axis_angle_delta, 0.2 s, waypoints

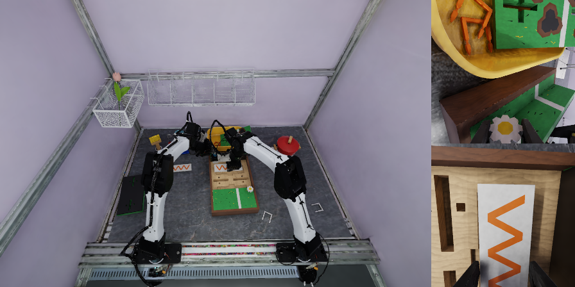R 389 -13 71, 3 28 -96, 100 7 5, 45. L 480 68 83, 21 -69 -70, -1 -71 70, 30. Camera -118 54 877, 64 0 -77, -1 -100 -1

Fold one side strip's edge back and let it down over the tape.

right position: -0.1 -0.5 -0.6; rotation: -0.09 0.85 0.51 0.7; gripper: 3.4
left gripper: 2.8
